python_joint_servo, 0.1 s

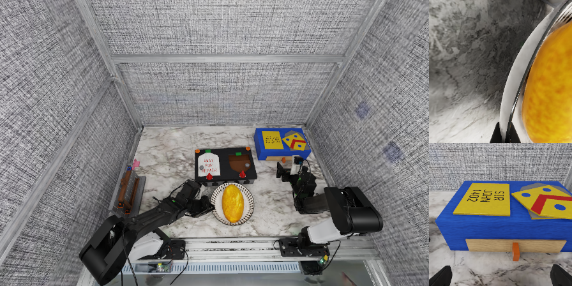R joints 0 89 11 64 -1 0, 353 -303 116, 98 1 -22, 1 -100 0, 93. L joints -37 66 19 -6 28 -56, 157 87 57, 15 -70 -70, 11 -69 71, 6. Camera -133 81 889, 63 -1 -77, -1 -100 0
right.servo_j([0.001, 1.554, 0.189, 1.117, -0.015, 0.007])
right.gripper.move(0.093)
left.servo_j([-0.638, 1.157, 0.334, -0.112, 0.495, -0.983])
left.gripper.move(0.006)

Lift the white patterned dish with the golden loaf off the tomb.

left.servo_j([-0.643, 1.186, 0.321, -0.108, 0.488, -0.985])
left.gripper.move(0.000)
